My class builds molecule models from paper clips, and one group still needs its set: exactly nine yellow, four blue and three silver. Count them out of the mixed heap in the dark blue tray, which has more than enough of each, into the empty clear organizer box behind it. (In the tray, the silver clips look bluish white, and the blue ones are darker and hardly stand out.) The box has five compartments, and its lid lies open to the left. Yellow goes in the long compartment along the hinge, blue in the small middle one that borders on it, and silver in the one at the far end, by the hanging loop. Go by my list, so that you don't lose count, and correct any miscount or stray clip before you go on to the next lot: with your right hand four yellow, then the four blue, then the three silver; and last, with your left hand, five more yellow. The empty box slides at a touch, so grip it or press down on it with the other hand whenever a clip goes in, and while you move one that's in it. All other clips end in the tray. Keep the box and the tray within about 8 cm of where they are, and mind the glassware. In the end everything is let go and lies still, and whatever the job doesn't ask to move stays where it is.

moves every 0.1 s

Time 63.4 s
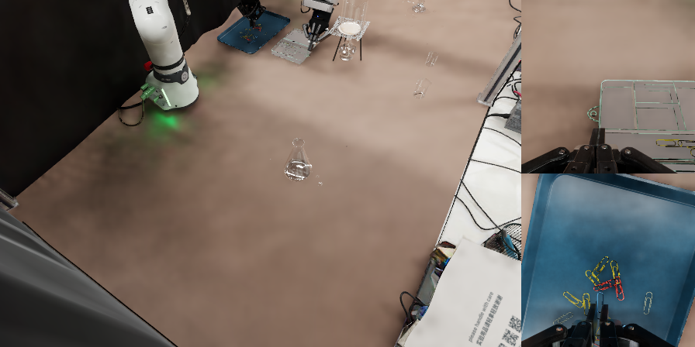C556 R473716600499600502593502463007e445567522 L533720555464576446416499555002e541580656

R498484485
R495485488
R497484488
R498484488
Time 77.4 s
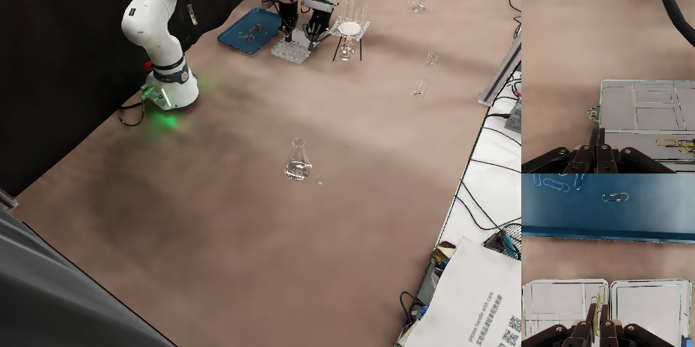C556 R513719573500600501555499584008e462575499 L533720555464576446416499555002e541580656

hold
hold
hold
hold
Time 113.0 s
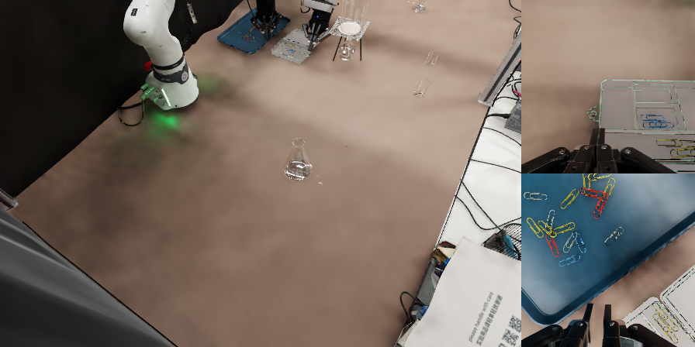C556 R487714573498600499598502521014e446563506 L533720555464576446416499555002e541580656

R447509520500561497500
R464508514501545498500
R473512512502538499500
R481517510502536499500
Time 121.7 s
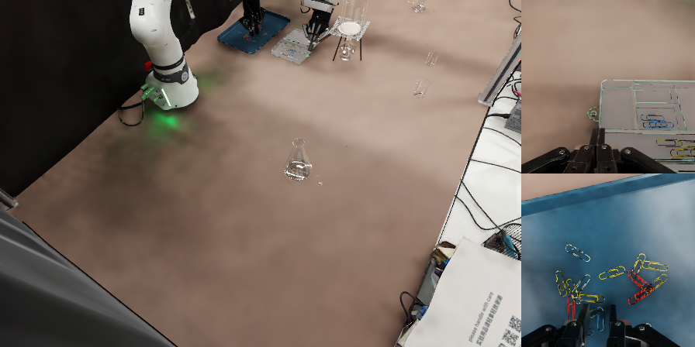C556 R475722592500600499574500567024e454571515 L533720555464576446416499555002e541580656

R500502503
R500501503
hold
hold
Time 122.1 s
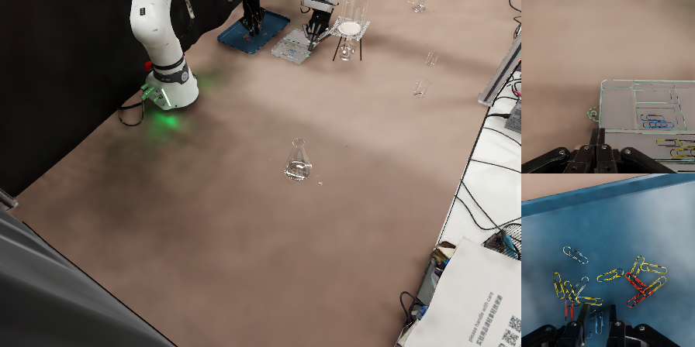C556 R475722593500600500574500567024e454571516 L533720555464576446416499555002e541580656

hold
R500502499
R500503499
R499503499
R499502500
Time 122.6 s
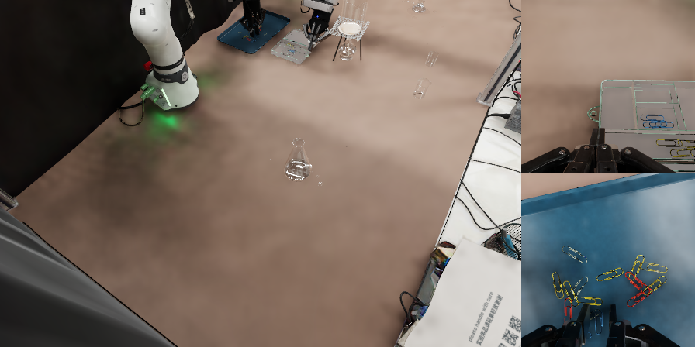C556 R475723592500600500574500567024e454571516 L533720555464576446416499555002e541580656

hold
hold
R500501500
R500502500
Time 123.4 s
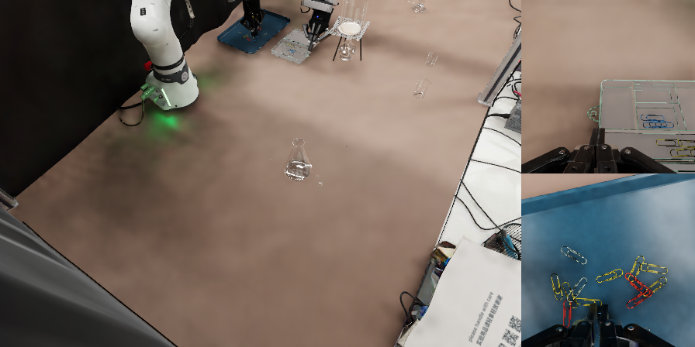C556 R475723593500600500574500567007e454572516 L533720555464576446416499555002e541580656

R499502499
R499502499
R499499499
R499497499
R499493499
R499489499
R499483499
R500478499
R509472489
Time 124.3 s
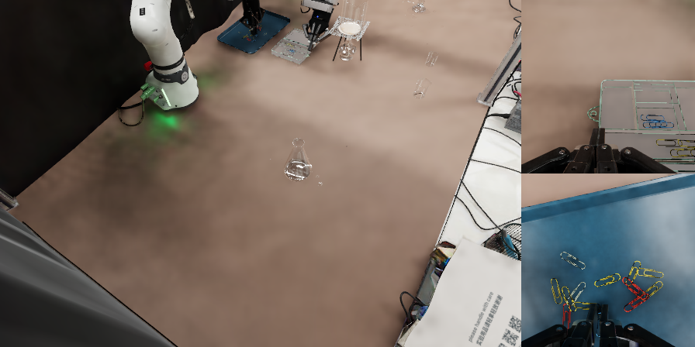C556 R475722595500600502574499567007e454571515 L533720555464576446416499555002e541580656

R519467478
R525470471
R525475467
R514482472497498499500
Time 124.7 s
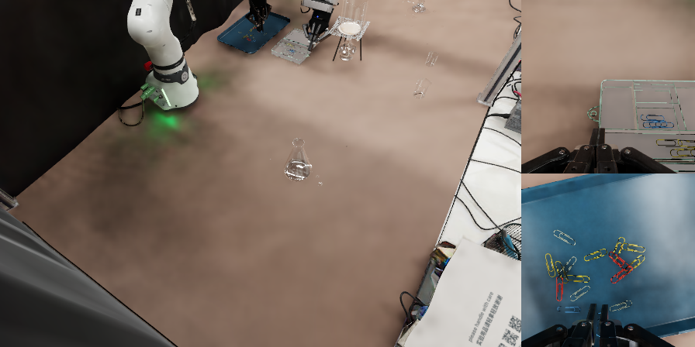C556 R483716591500600503575498566007e453569511 L533720555464576446416499555002e541580656

R503487479497498500500
R496489485497498500500
R494489488497498500500
R495489488497498500500
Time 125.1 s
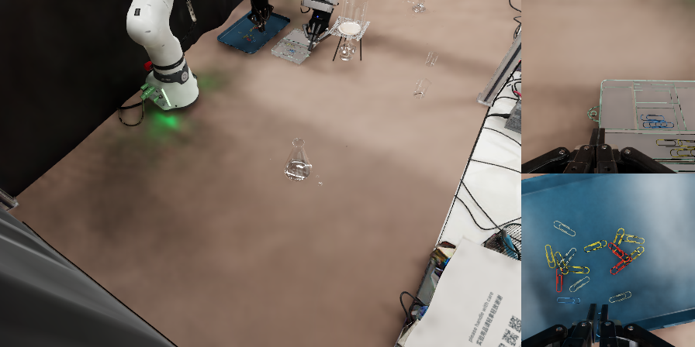C556 R483716589500600502575499566007e453568509 L533720555464576446416499555002e541580656

R495489487497498500500
R498489488
R501490491
R502493494
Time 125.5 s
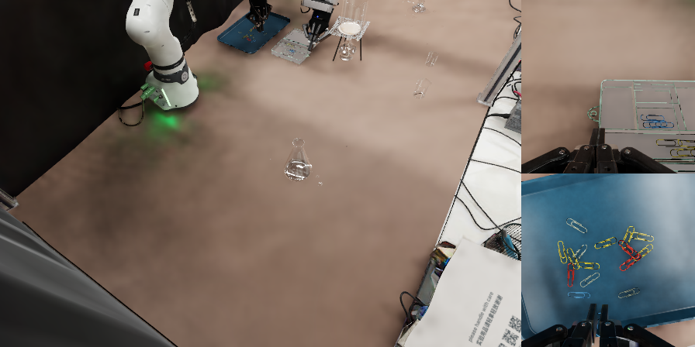C556 R482714586500600500574500568007e450566509 L533720555464576446416499555002e541580656

R502497498
hold
R500502502
R500502503
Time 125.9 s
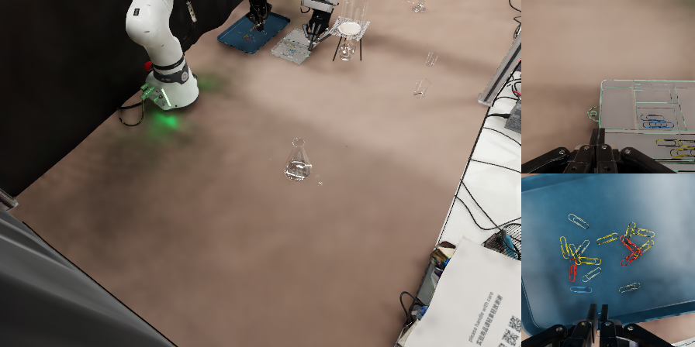C556 R483713585501600499574500568007e448565508 L533720555464576446416499555002e541580656

R500502503
R500502503
R500502503
R500502503
R500502503
R500502503
R505498499501499501500
R509494495501497501500
R529491477501492501500
R547489460500488500500
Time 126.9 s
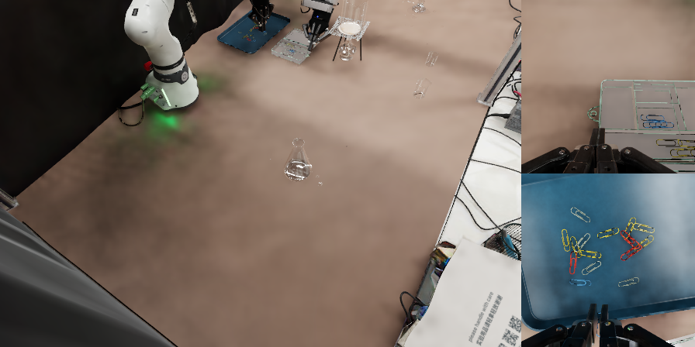C556 R487712583499600501570500571007e448565506 L533720555464576446416499555002e541580656

R561494445500486499500
R567499439500485499500
R556509448499487499500
R545518460499489500500
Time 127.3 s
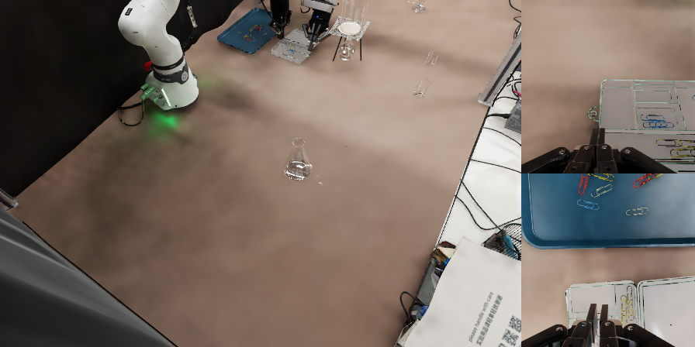C556 R506711565500600501560499580007e451565497 L533720555464576446416499555002e541580656

R527521480499492500500
R515520494500494501500
R507517502500496500500
R505513503
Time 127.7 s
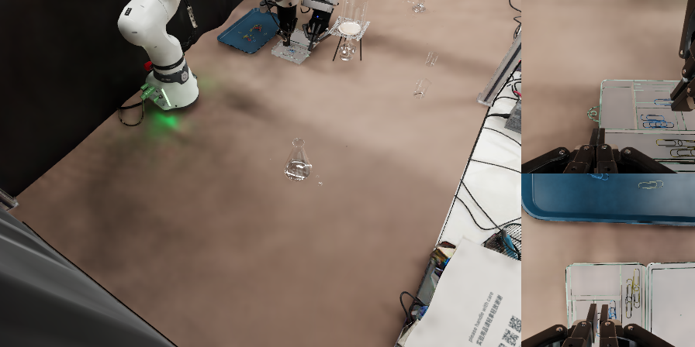C556 R510716561498600501556500583007e456569494 L533720555464576446416499555002e541580656

R505511503
R505509503
R506507503
R506506503
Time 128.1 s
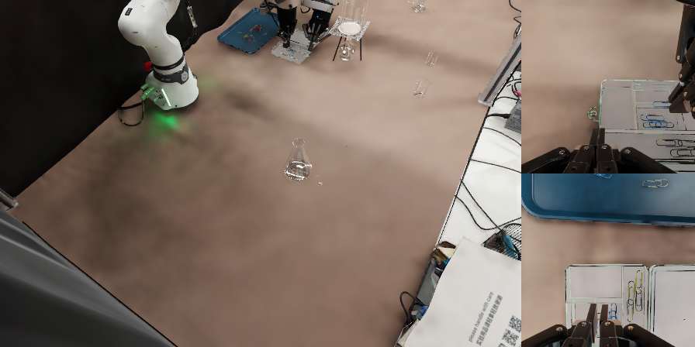C556 R510717561498600501555500584007e457570494 L533720555464576446416499555002e541580656

R506505503
R506504503
R506504503
R504504504
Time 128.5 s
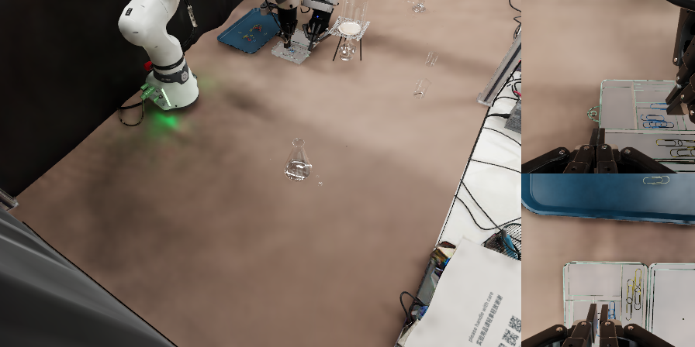C556 R511718561499600500554500584007e458570495 L533720555464576446416499555002e541580656

R502503503
R501502502
hold
hold
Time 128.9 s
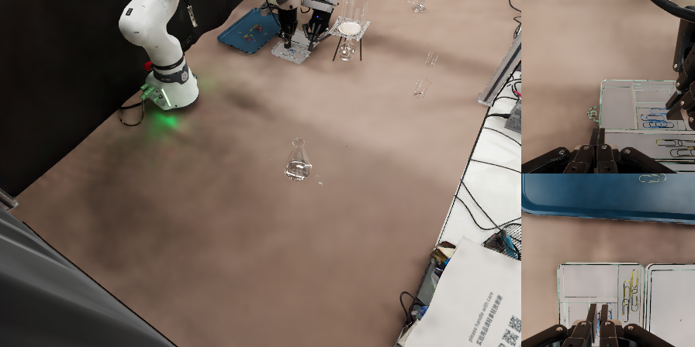C556 R511719562500600501554500584007e459571495 L533720555464576446416499555002e541580656

hold
hold
hold
R500499499500500500517
R500499499500500500517
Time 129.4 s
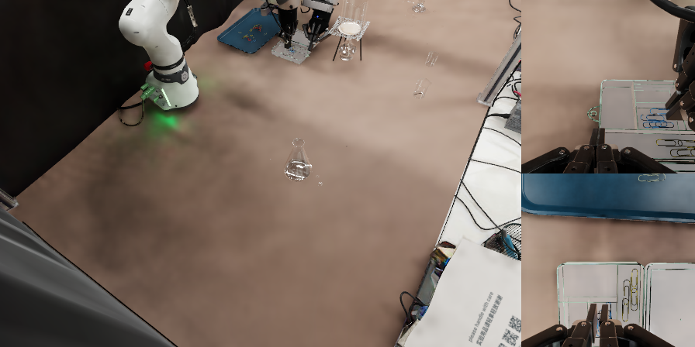C556 R511719562500600501554499584013e459571495 L533720555464576446416499555002e541580656

R500499499500500500517
R500499499500500500506
hold
hold
R500495499500500500506
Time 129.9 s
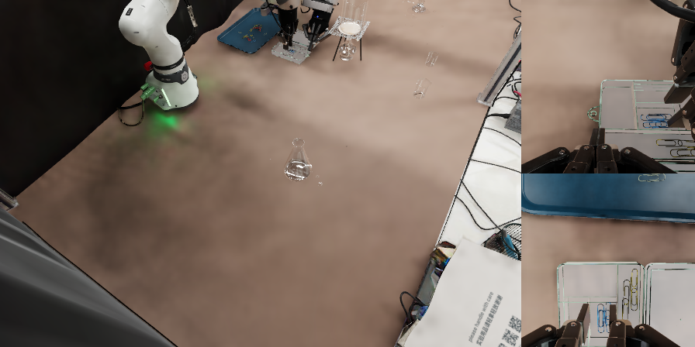C556 R511719562500600501554499584024e459571495 L533720555464576446416499555002e541580656

R500492499500500500506
R495488503500498500496
R490484506500495500490
R469482520499487500490
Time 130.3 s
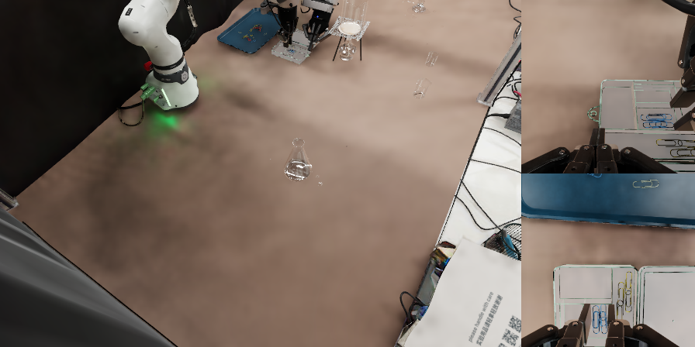C556 R511717565500600502553498585021e458571495 L533720555464576446416499555002e541580656

R450480531498478500500
R432483540497472500500
R423487543496469500500
R422493542496467499500
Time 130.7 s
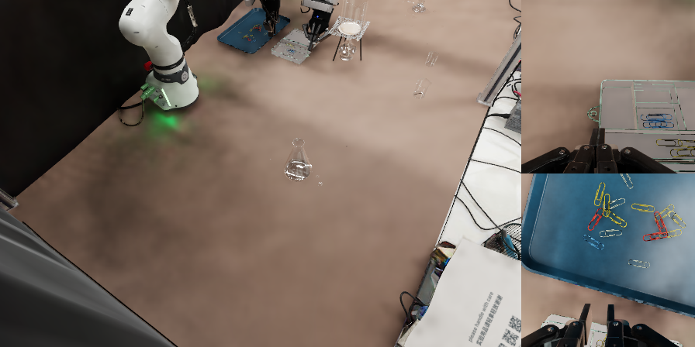C556 R492714581498600504530496595020e455569499 L533720555464576446416499555002e541580656

R425497542496466498500
R429504541496466497500
R433508542496467497500
R444516535497471498500
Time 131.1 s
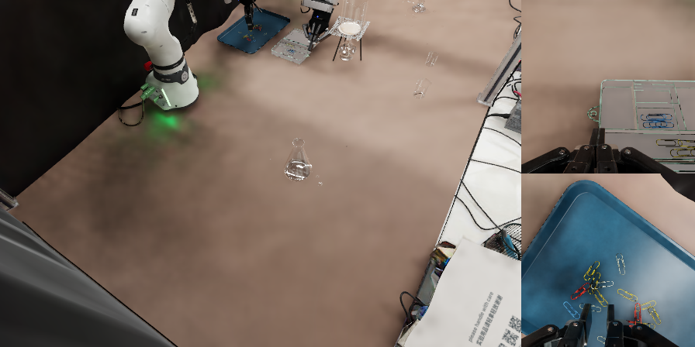C556 R469714595500600502497498600020e453569509 L533720555464576446416499555002e541580656

R454523530497475500500
R474524518498483501500
R489522510498490502500
R498515504499495502500
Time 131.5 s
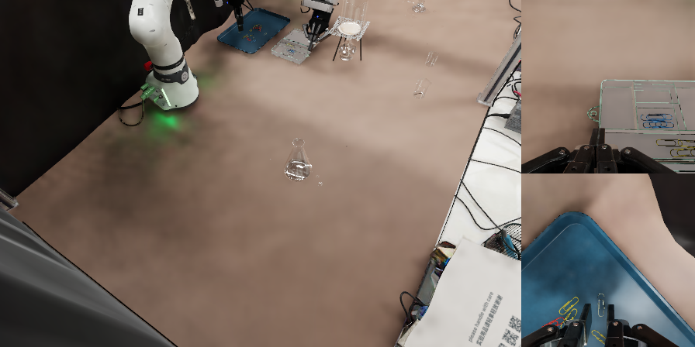C556 R459719601501600501480499598020e455572516 L533720555464576446416499555002e541580656

R502509502499497502500
R501505501
R501503501
R500502500499497501500
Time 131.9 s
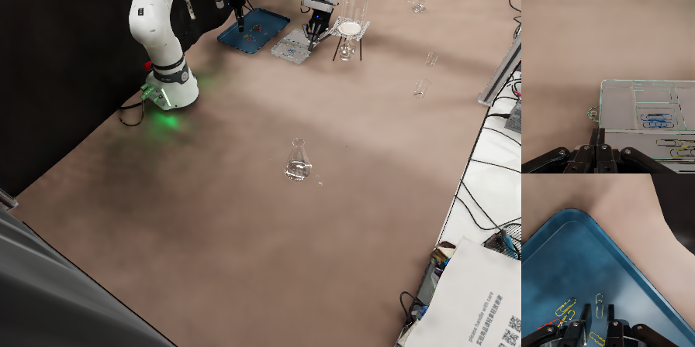C556 R460721601500600502480499598020e457573516 L533720555464576446416499555002e541580656

R500502500499497501500
R500502500
R499502500
hold
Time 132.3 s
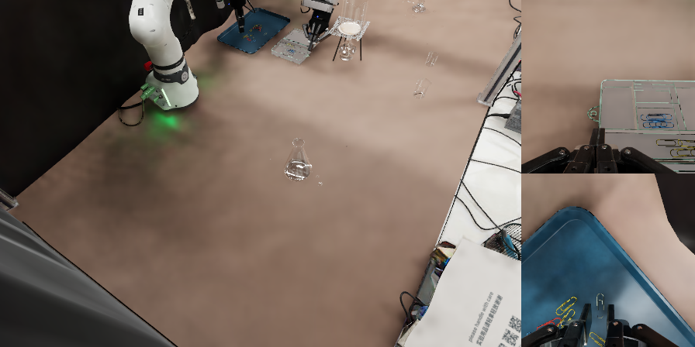C556 R460721601500600501478499598020e457574516 L533720555464576446416499555002e541580656

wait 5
R501501500
R501504500
R501505500
R501507500
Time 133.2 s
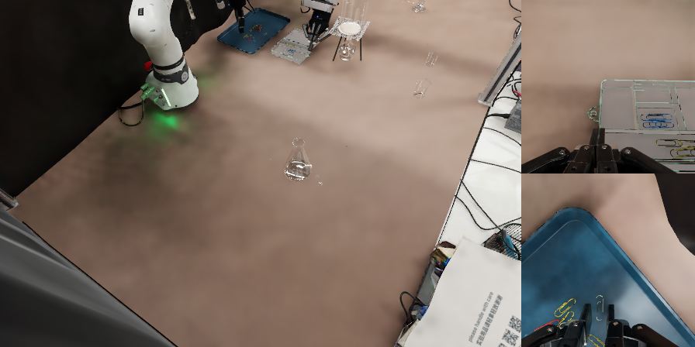C556 R460722601499600501477499597020e458575516 L533720555464576446416499555002e541580656

R501507500
R501506501
R501505502
R501504502
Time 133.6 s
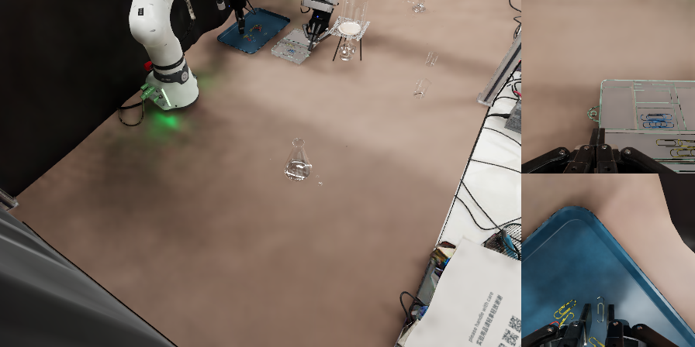C556 R460723601499600500477499597020e459575516 L533720555464576446416499555002e541580656

R501503502
R501503501
R500502501
R500502501
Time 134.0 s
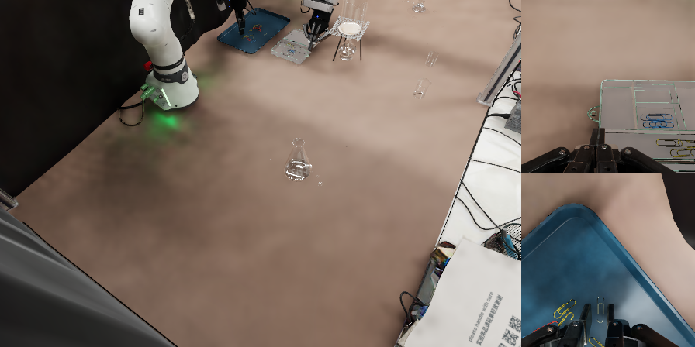C556 R460723601499600500476500597020e459576517 L533720555464576446416499555002e541580656

hold
hold
hold
R499501501
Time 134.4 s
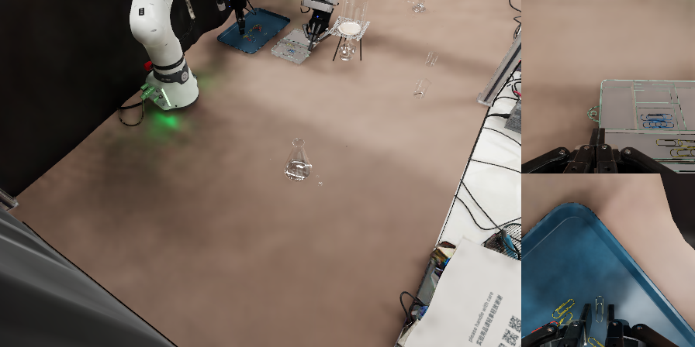C556 R460724602500600500477500597020e459576517 L533720555464576446416499555002e541580656

R499503500
R499503500500500500487
R499503500500500500487
R499503499500500500487
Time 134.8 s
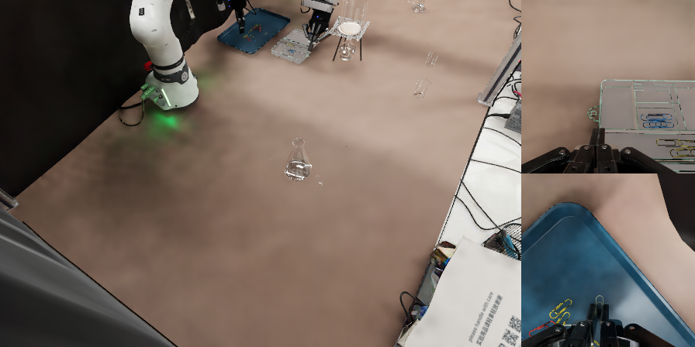C556 R460724602500600501478499597008e459576517 L533720555464576446416499555002e541580656

R499503497
R499503497
R499503497
R499500497
R499497497
R499491497
R499485497
R503480494499502500500
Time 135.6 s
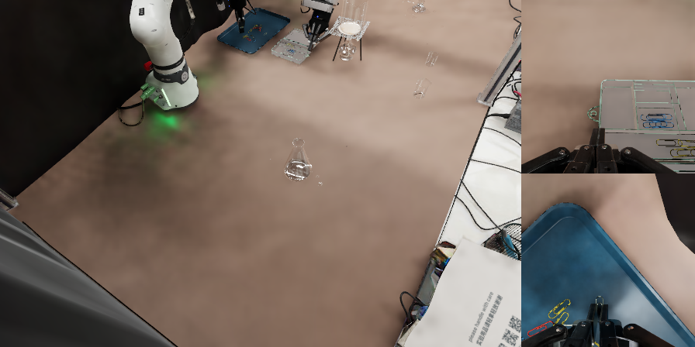C556 R460723603500600502478498597007e459576517 L533720555464576446416499555002e541580656

R507475489499504500500
R528470470498512500500
R548467452497518499500
R564469434497522499500
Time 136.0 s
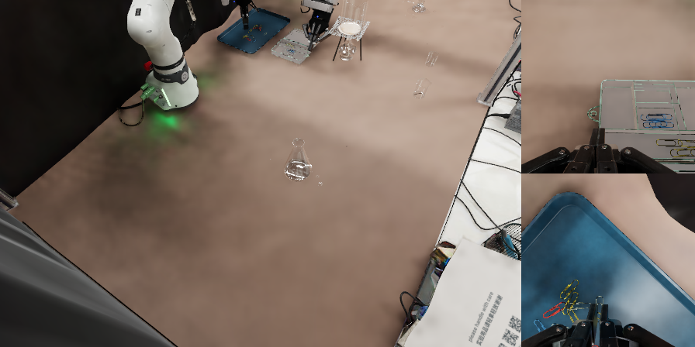C556 R468718599498600503492497600007e458573511 L533720555464576446416499555002e541580656

R571473424496524498500
R570479420496525499500
R567483423497525499500
R565486426497525500500
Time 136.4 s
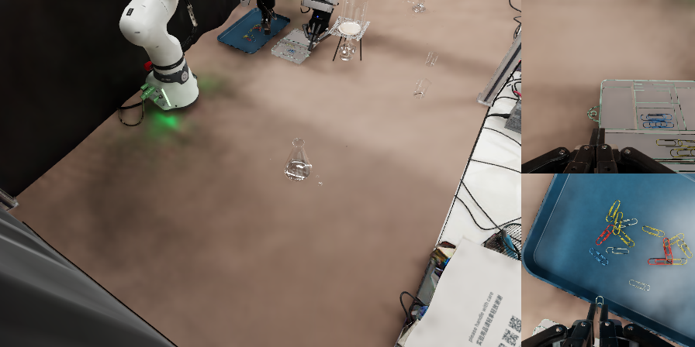C556 R493714579499600502521498598007e456569499 L533720555464576446416499555002e541580656

R565489428497525500500
R566493432498524500500
R567495435498523500500
R557500446498519500500
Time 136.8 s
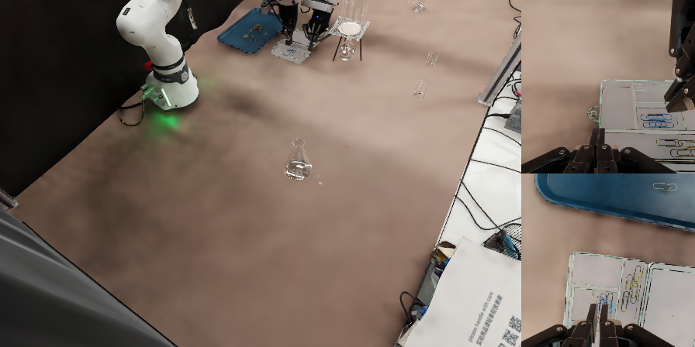C556 R515714558502600501545499589007e456569492 L533720555464576446416499555002e541580656

R546505458499515501500
R526508477500509503500
R511509491501506503500
R502508499501503503500
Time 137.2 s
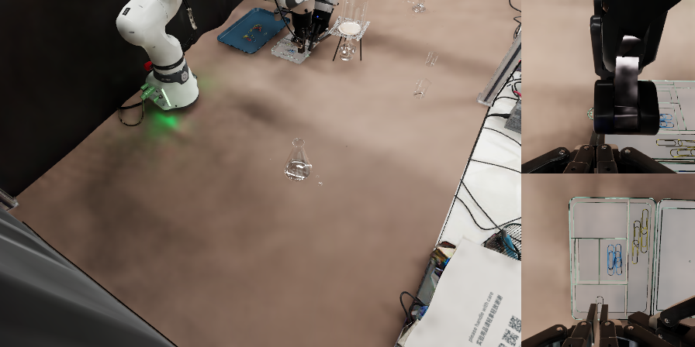C556 R525717549502600501554499584007e459572489 L533720555464576446416499555002e541580656

R499506502
R500504502
R501502501
hold
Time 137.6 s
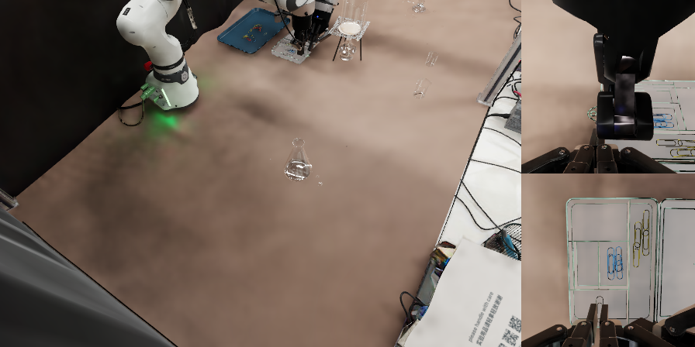C556 R524719549500600501555499584007e461574489 L533720555464576446416499555002e541580656

R502499501
R502498500
R502498500
R501498500
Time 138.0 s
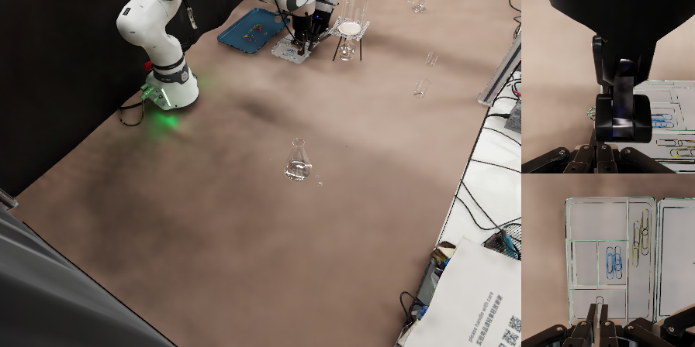C556 R525719549500600501555499584007e461574489 L533720555464576446416499555002e541580656

hold
hold
hold
R499499500499500500517
R499499500499500500517
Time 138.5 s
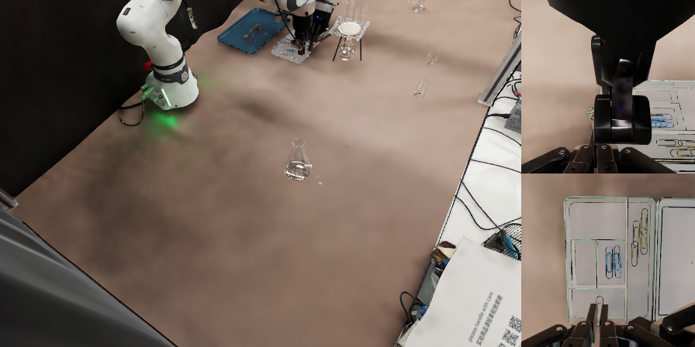C556 R525719550500600501555499584013e461574489 L533720555464576446416499555002e541580656

R500495500499500501517
R500492499499500501506
R497488503500504500500
R492485507500509500500
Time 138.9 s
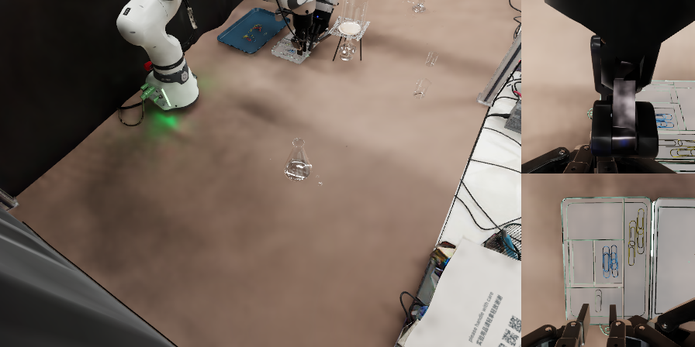C556 R525718551501600501556499583024e461574490 L533720555464576446416499555002e541580656

R476483523500525501500
R462480538500538501500
R449482551499549501500
R500500500500500500500
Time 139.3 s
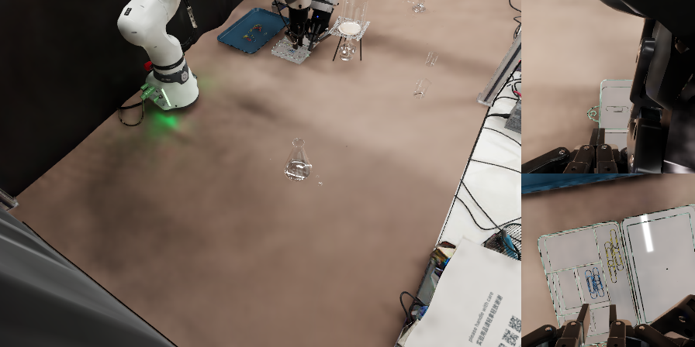C556 R521716557500600501572499570024e460573492 L533720555464576446417500555002e541580656

R500500500500500500500
R502500498
R502500498
R501500498
R501497498
R501493498
R498489502500503500500
R494484506500508500500
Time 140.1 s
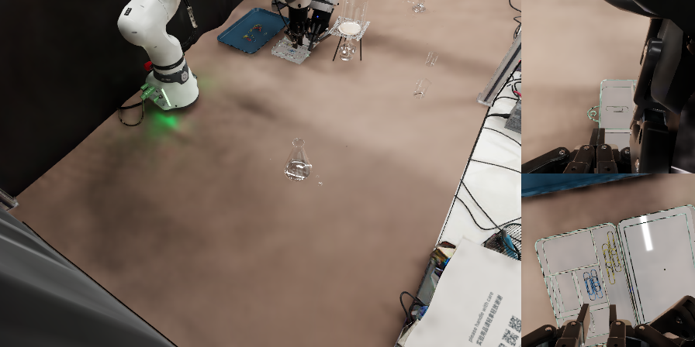C556 R521716558500600501573499568024e460572493 L533720555464576446417500555002e541580656

R475483525500525500500
R458482541499540501500
R443486553499550501500
R453488542499538499500
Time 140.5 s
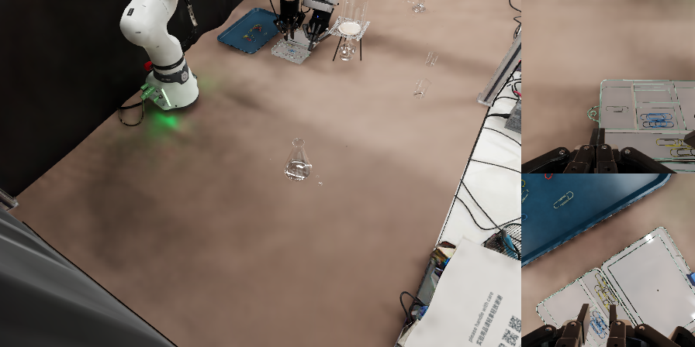C556 R510714572498600502593501537024e458571499 L533720555464576446417499555002e541580656

R453491540498540498500
R470493519499530498500
R467500524499536499500
R476501515500528499500
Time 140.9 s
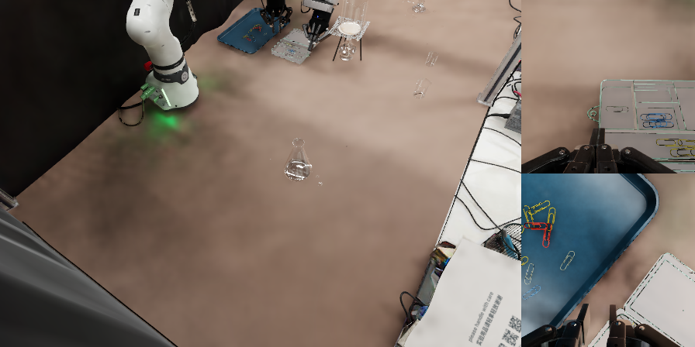C556 R499714583499600500600501503024e453569508 L533720555464576446417499555002e541580656

R467506526500535499500
R474504519501527499500
R473511521501529499500
R474518520501530500500
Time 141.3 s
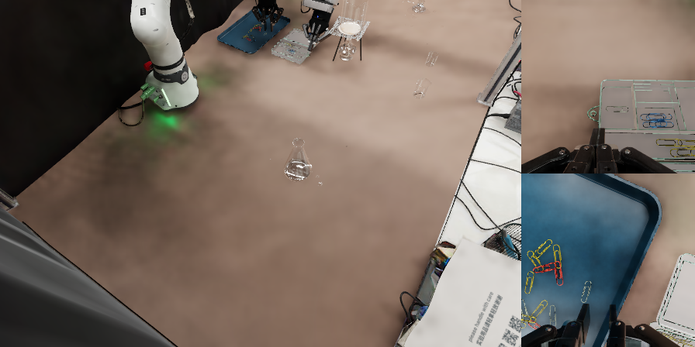C556 R490717591500600499596499473024e452569516 L533720555464576446416499555002e541580656

R482518513501525500500
R489517507502517500500
R496512502502509500500
R501508498502505500500
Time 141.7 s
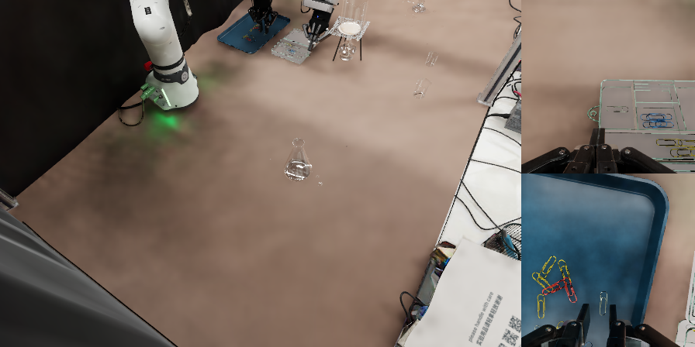C556 R485721594500600499590499456024e451571520 L533720555464576446416499555002e541580656

R503504497502503500500
R502503498
R501502499
R501502499
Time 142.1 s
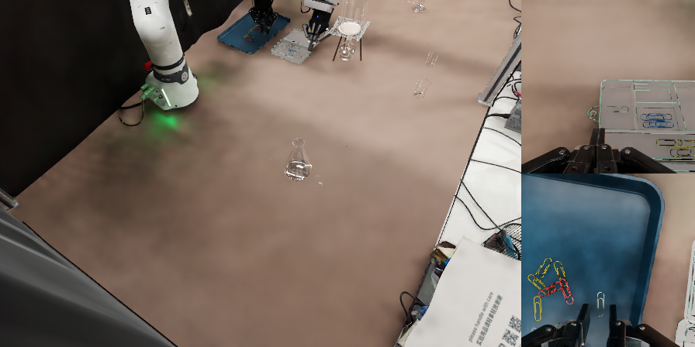C556 R486721593500600499589499455024e451571520 L533720555464576446416499555002e541580656

R500502499
R499502498
R498501498
R499500499
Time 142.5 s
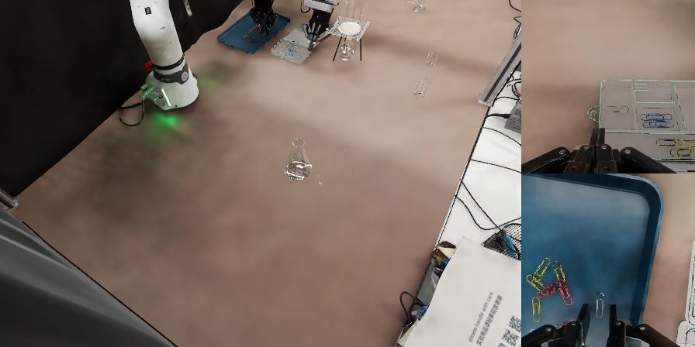C556 R486722593500600500589500455024e452571520 L533720555464576446416499555002e541580656

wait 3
R500501500
R501503500
R501504500
R500506500
R500506500
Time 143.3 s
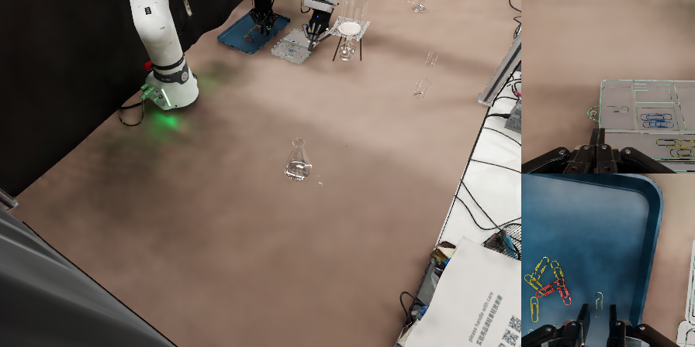C556 R486722593500600500589500454024e452571520 L533720555464576446416499555002e541580656

R499506501
R499505501
R500504502
R500503502
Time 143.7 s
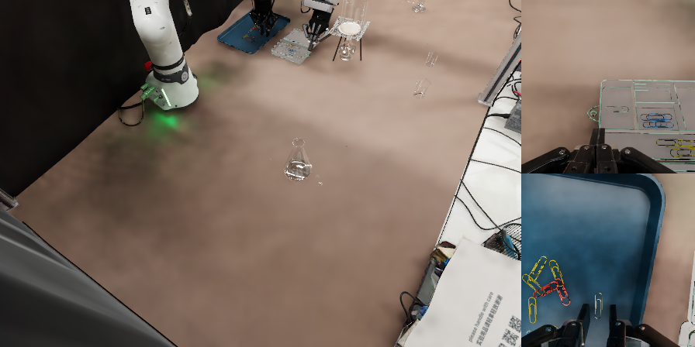C556 R486723593500600501589500454024e453572521 L533720555464576446416499555002e541580656

R500502502
R500502502
R500502502
R500501502
R500501502
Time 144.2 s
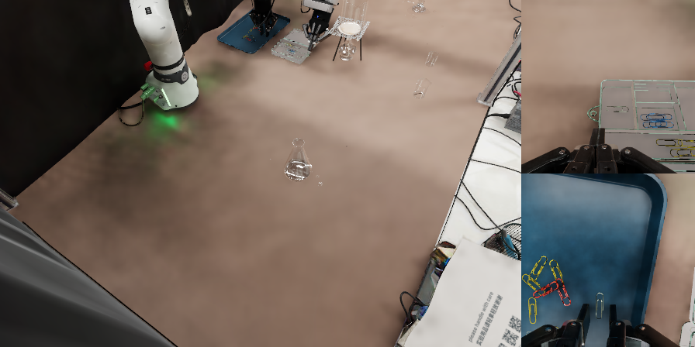C556 R486724593500600500589500455024e453572521 L533720555464576446416499555002e541580656

R501500502
R502500501
R502500501
R502500501
hold
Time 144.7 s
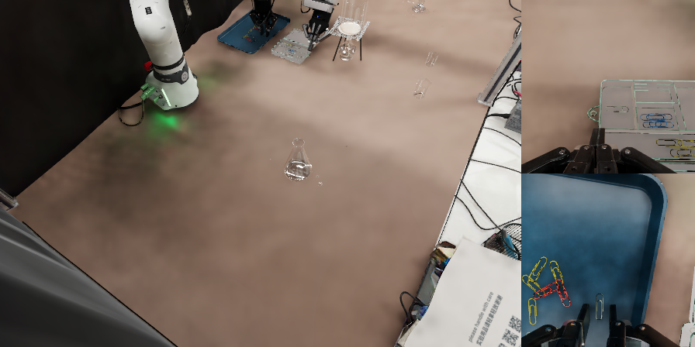C556 R486724593500600500589500454024e453572521 L533720555464576446416499555002e541580656

hold
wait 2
R500501500
R500502500
R500502500499500500483
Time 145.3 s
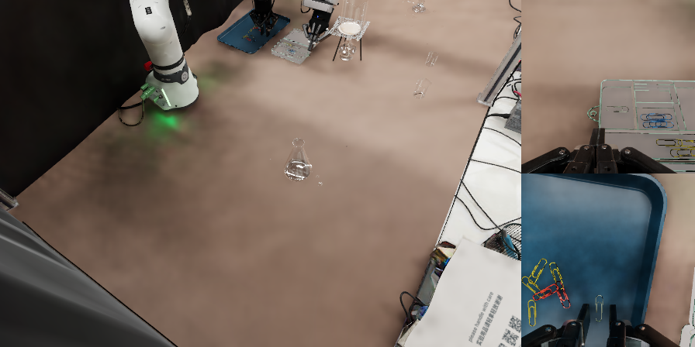C556 R486724593500600501589500455024e453572521 L533720555464576446416499555002e541580656

R500502500499500500483
R499503500499500501483
R498503499
R498503498
